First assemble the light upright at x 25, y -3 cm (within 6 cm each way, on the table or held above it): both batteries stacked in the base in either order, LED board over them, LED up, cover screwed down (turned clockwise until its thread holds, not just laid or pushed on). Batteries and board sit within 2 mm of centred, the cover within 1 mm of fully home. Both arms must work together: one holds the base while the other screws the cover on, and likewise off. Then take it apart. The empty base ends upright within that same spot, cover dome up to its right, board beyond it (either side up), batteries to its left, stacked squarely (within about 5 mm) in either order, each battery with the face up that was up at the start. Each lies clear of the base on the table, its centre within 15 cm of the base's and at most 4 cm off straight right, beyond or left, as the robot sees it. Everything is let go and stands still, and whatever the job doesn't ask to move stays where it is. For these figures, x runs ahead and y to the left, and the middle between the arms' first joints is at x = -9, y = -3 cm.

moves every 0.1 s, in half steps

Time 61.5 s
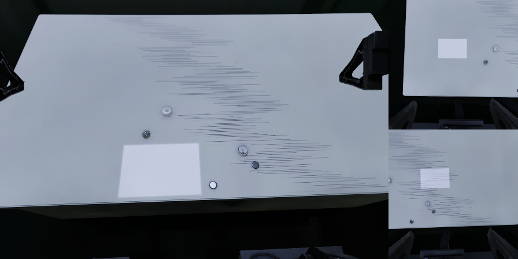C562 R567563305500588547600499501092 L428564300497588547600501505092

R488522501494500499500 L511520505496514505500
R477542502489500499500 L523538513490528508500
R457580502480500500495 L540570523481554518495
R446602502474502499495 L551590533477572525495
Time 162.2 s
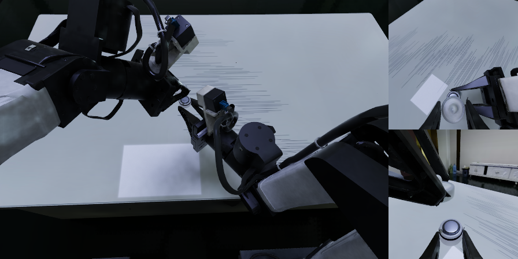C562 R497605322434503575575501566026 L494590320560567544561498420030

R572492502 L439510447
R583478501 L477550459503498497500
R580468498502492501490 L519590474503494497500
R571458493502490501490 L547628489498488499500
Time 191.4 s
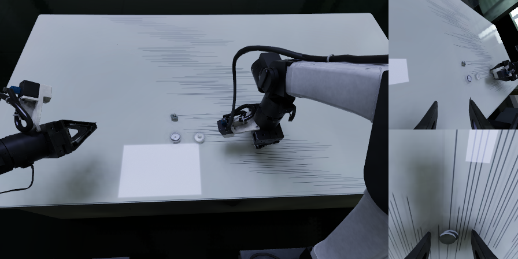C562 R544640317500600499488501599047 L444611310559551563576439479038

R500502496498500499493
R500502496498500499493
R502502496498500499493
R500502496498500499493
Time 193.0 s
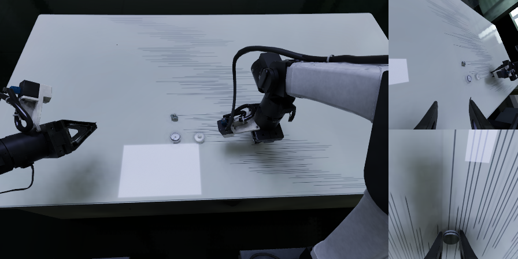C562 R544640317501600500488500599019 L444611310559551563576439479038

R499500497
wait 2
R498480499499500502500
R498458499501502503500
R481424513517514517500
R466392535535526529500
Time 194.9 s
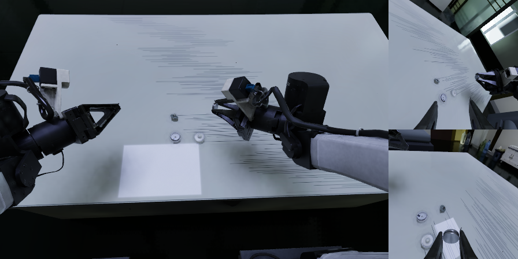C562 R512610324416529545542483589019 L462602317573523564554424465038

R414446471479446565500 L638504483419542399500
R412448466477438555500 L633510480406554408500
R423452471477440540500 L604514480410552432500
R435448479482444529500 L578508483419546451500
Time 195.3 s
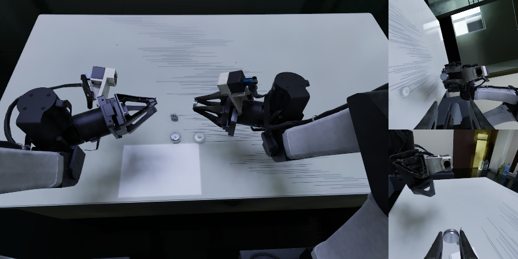C562 R500606322403506522521497598019 L482600317592502538510402481038

R457452482490460517500 L543502487443530471500
R474464486491474509500 L521506488460518486500
R485468489497484505500 L509510491475508493500
R487468494505488504500 L505508494486506496500
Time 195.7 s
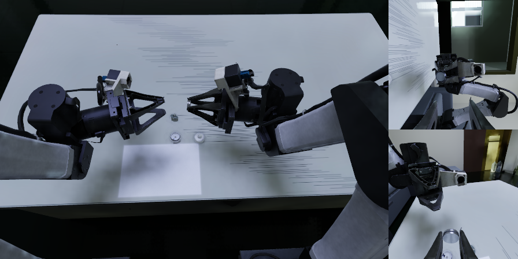C562 R498605321401503512512505599019 L485600316595500530501400498038

R486470498507490503500 L504508495492504498500
R487470499509490504500 L504510495494504499500
R489476499507492503500 L503508497
R494486499504496502500 L503508497
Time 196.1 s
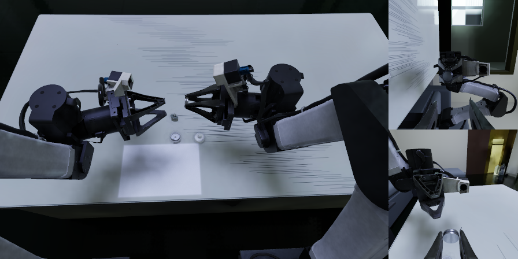C562 R496602321400501508508502600019 L486601316596500528500400501038

R496492498 L503504499
R498496499
R499496502
R499496502
R499496502
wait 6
L512504508500506500500
L524506515500512500500
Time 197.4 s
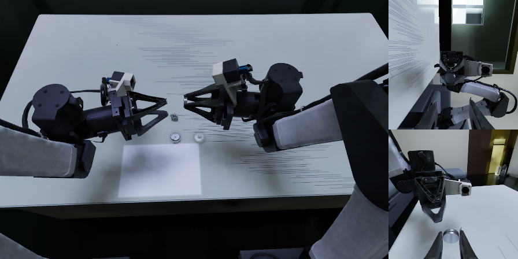C562 R496602320400501507507502600019 L487601317596500527500400501038

L537508520500518500500
L544508520500522500500
L539508516498518499500
L532506508497512501500
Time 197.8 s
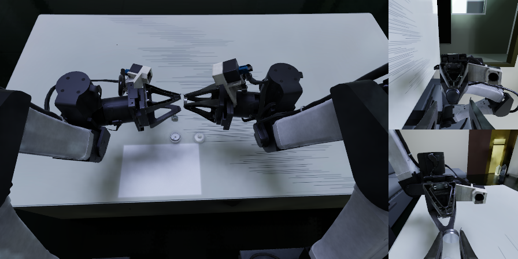C562 R496602320400501507507502600019 L494603320599500517500400501038

L525504503497506501500
L522498504
L514500504
L504502506
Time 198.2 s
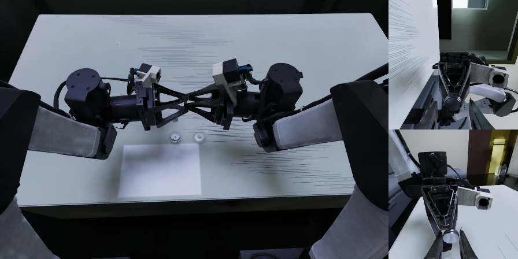C562 R496602320400501507507502600019 L498603320599500513500400501038

L499502506
L499502506
L499502506
L499502506
L499502506
L499500506
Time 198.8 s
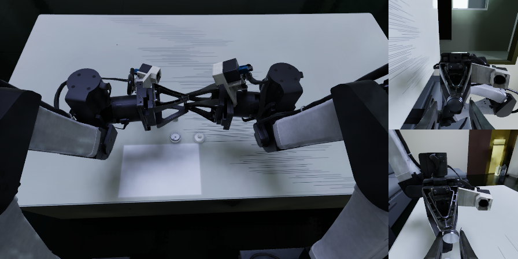C562 R496601320400501507507502600019 L498603320599501513500400501038

L499500506
hold
hold
hold
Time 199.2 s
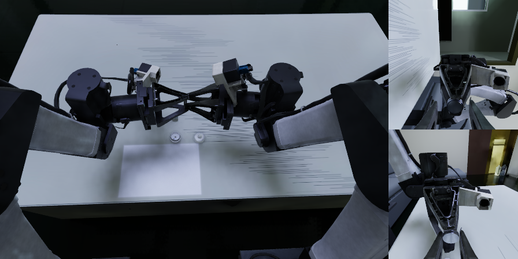C562 R496601320400501507507502600019 L498603321599501514500400501038

hold
L498498499
L498496499
L498496499500500500495
L498496499500500500495
L498496499501500498493
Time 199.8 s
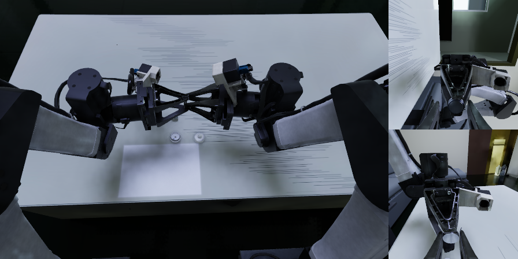C562 R496601320400501507507502600019 L498603321599501514501400502032

L498494499503500499493
L498496499500500500493
L498498499498500499493
L498498499500500500493
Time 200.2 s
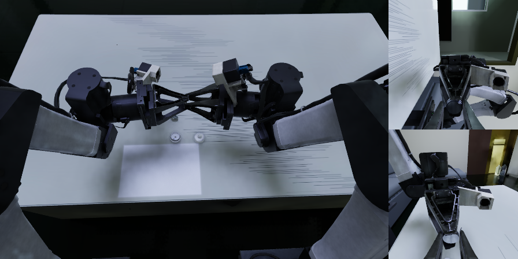C562 R496601320400501507507502600019 L498603321599500514500400501022

L497498497498500499493
L497500497498500499493
L500502496498500499495
L500502496500502500495
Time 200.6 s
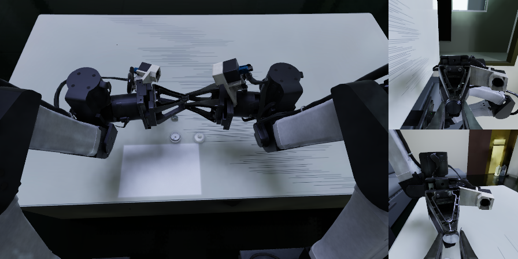C562 R496601320400501507507502600019 L498602321599500515500400502020

L500502496502502501506
L500502496
hold
hold
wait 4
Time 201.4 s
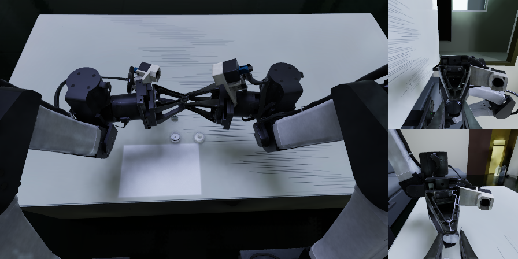C562 R496601320400501507507501600019 L498602321599500515500400501020

hold
hold
hold
hold
hold
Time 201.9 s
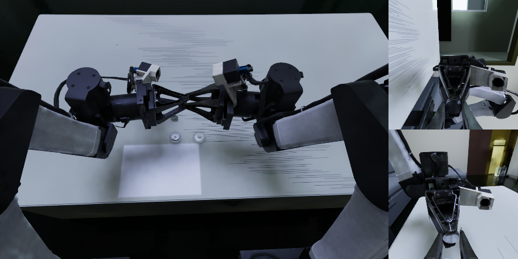C562 R496601320400501507507501600019 L498602321599500515500400501020

R500500500497500501519
R502500501497500501519
R502500501498500499511
R500504500 L500494504
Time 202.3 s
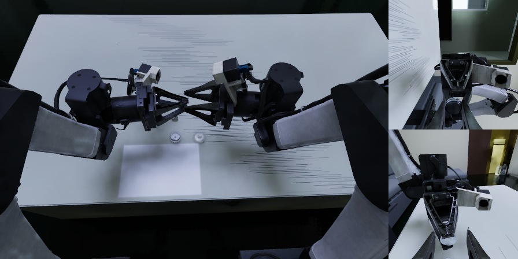C562 R496601320400501507507504600037 L497603320599501514501400500019

L500494504
L500494504
L500494504
L500494504
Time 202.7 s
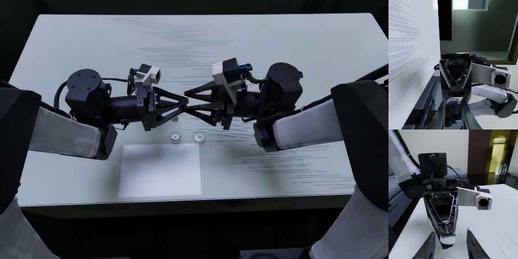C562 R496601320400501507507504600037 L497603320599501514501400501019

L500494504
L500496504
L500496504
L500496504
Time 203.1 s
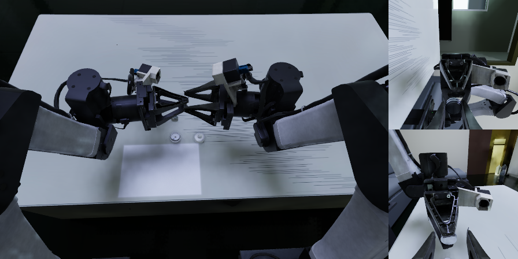C562 R496601320400501507507502600037 L497603320599501514500400502019

hold
hold
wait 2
R525500498500508500500 L487500499
R550500497501516498500 L473500496
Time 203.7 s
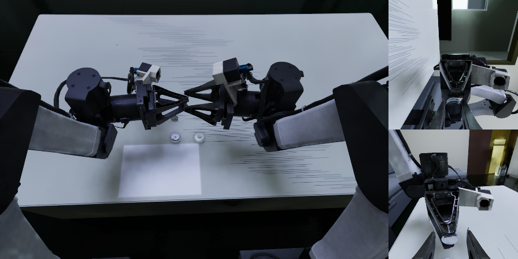C562 R497600320400501508508501600037 L497602320599500514500400501019

R585504493496536489500 L460506495497490503500
R615512494493556481500 L452512493493482506500
R605508496504558478500 L457518489493474515500
R587508503508554477500 L464518492499466522500
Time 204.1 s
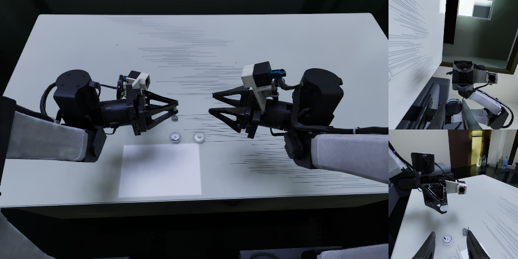C562 R512599318405510530531506595037 L491605319598506520504401513019

R554518507506536483500 L465516499507460532500
R533524509502522490500 L464522505510458540500
R519528507498512495500 L461528508510460549500
R515528500495508497500 L458534509510464555500
